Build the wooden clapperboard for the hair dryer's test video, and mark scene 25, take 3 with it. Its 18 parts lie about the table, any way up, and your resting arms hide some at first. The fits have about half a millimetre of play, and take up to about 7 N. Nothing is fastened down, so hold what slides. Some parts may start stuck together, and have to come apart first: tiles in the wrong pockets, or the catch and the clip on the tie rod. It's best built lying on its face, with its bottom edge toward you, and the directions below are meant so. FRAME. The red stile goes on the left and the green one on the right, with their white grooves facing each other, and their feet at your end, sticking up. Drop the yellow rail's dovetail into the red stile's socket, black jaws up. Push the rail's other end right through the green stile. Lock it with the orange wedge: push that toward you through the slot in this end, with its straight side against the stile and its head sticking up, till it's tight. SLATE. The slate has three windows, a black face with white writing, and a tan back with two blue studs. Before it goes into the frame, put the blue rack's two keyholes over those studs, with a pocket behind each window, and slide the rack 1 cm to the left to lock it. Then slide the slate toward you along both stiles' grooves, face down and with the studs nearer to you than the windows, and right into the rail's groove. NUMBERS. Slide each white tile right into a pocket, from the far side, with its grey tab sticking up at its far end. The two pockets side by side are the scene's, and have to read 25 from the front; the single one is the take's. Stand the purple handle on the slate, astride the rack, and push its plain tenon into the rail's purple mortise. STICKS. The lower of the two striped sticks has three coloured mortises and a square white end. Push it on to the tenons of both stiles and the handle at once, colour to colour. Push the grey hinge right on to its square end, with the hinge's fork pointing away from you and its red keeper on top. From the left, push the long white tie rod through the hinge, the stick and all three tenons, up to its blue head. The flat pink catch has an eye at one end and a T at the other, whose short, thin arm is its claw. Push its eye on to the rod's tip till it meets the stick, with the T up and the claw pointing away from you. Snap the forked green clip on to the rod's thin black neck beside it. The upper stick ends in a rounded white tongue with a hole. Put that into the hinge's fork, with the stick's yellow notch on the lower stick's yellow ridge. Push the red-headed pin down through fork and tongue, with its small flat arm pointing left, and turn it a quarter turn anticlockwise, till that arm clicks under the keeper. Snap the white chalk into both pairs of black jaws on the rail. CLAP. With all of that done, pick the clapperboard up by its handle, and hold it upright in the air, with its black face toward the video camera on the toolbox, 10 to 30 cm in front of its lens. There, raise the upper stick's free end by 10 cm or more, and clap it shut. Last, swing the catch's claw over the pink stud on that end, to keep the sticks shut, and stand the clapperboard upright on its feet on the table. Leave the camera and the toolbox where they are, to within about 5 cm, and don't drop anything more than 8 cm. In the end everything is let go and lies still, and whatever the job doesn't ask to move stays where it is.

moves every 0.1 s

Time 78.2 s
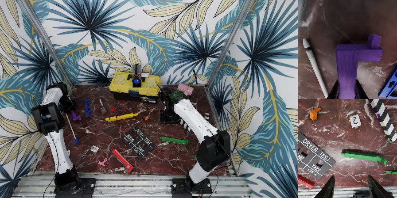C552 R532684345500600509600500498050 L372722386501600499588500548023

hold
R494503501500492498476 L501503500500500499490
R489506502500484496476 L501508500500500498490
R484509503500477495487 L501509500
R482512506500473493500 L501510501
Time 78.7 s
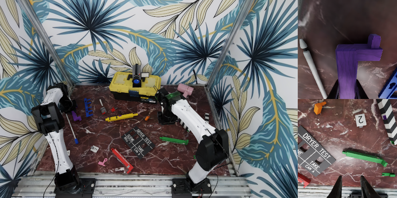C552 R529685344501600508599498511027 L373723386502600500588499548024

R482511509501472493500 L500508501
R482510511502471493500 L500507500
R481508512502471494500 L500505499
R481508512502470494500 L500504499
R480509512502470494500 L500503499500500499518
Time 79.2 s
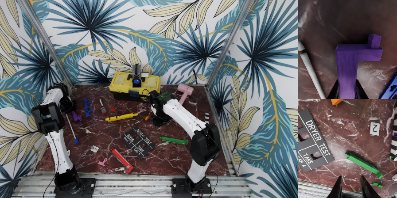C552 R522689346505600507590493544027 L373724386502600500588498548025

R479509511502470494500 L500503500500500499518
R478509511501470494500 L500501499500500499513
R478509511501470494500 L499499500
R478510511501470493500 L499494500
R478510509501470493500 L499489500
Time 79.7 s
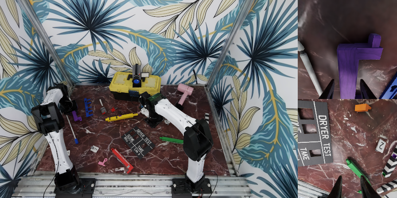C552 R514693348508599508568489572027 L373724386503600500587498549040

R477510509501470493500 L499480501
R477510508501470493500 L499472501
R477510508500470493500 L499467500
R476511508500470493500 L500465499
R476511507499470493500 L500473497
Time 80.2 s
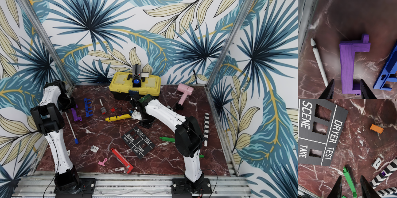C552 R505697349512599510538486591027 L372716387502600502587497549040

R476511505499470493500 L501482496
R476511504499470493500 L502490495
R477512503498470492500 L501492497
R477512503498470491500 L500491499
R477513502498470491500 L500492500
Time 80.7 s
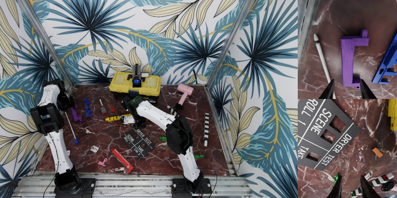C552 R495700351513598513504486599027 L372713386503600500587498549040

R477513500497470490500 L500494501
R478513499497470490500 L500496501
R477513498497470490500 L500496501
R479513497497470490500 L499496502
R478513496496470489500 L499497501
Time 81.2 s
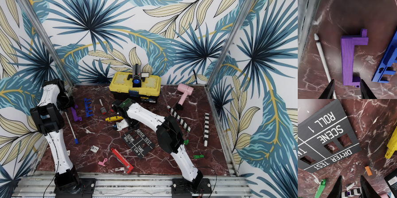C552 R485704351516597516469489594027 L372713386503600500587498548040

R478514496496471489500 L500497501
R478515496496471488500 L500498501
R480517494496470488500 L500498501
R488521496496476489500 L500498501
R497524498497482491500 L500498501
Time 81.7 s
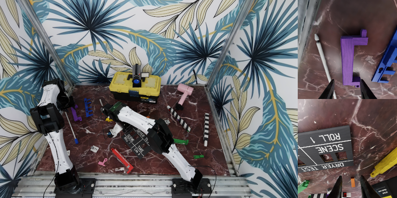C552 R475708350517597518440496580027 L372713386503600500588498548040

R502524500498487492500 L500498501
R503520501499491494500 L500498501
R502520502499494495500 L500498501
R503520502499496496500 L500498501
R504522502499497496500 L500498500
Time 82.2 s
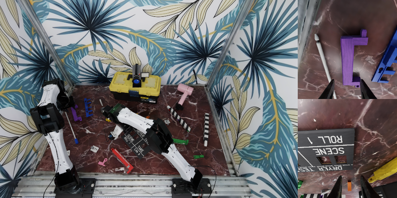C552 R475712351519596519434498575027 L372713386503600500588498548040

R505523502499498496500
R505521503499498496500
R505520504499499497500
R506519503499499497500
R506517502499499496500 L500502499
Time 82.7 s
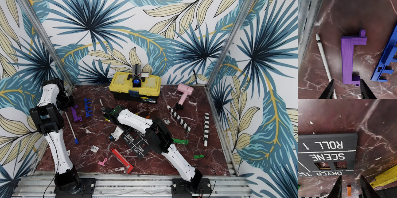C552 R475716351519596519433498574027 L372712386503600501588498548040

R505514501499499496500 L500502499
R504511501499499497500 L500502499
R504511501499499497500 L500502499
R504511502499499497500 L500502499
R505511501499499497500 L500502499
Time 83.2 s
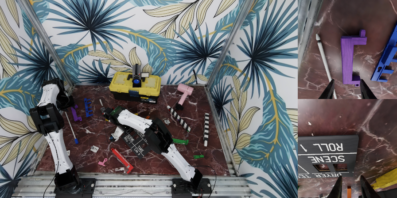C552 R475717351519596519433499574027 L372712386503600501588498548040

R504508500499499497500 L500502499
R503504500 L500502499
L500502499
L500502499
hold
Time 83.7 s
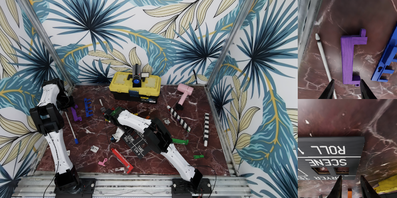C552 R476719351521596519432501573027 L372712386503600500588498548040

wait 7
R499503502
R498507503
R497509504501500501500
R497511504
R498511505
R500513504
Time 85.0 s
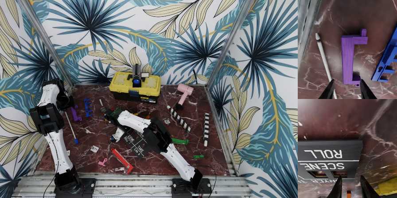C552 R476721352521596519432500573027 L372712386503600500587498548040

R501514504
R501512503
R500510502
R500509501
R499506502
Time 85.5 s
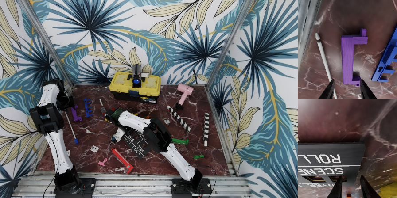C552 R476723352520596519432500573027 L372712386503600500587498548040

R500506501
R500506501
R500506501
R500505501500500499480
R501505500500500499480
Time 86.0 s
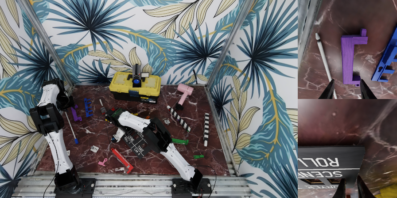C552 R476724353520596519432500573015 L372712386503600500587498548040

R500502500500500500490
R500502500500501500493
R500502500500500500493
R500502500500500500493
R500502500
R500502500
R500502500
R500502500
R500502500
R500502500
R500502500
R501502500
R500502500
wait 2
R501502500
R500502500
R501494500
R501486499
R501478499
R501470499
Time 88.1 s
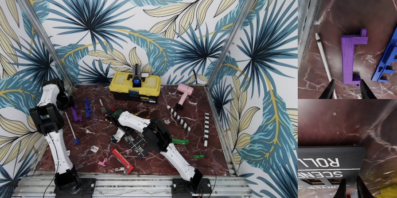C552 R476724353521596519432500573014 L372712386503600500587498548040

R500471500
R500475500
R502481498
R503484497
R502484498
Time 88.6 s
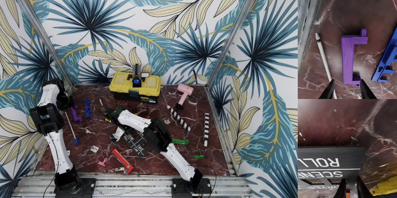C552 R476721353521596519432500573014 L372712386503600500587498548040

R501484499
R500485499
R499487500
R500491500
R500492500
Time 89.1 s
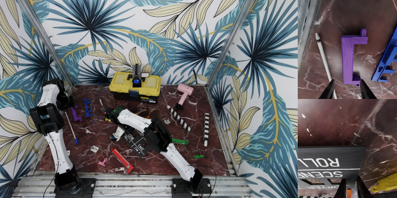C552 R477719352522596518432502573014 L372712386503600500587498548040

R499493501
R498493502
R498493502
R498493501
R498494501
R498496501
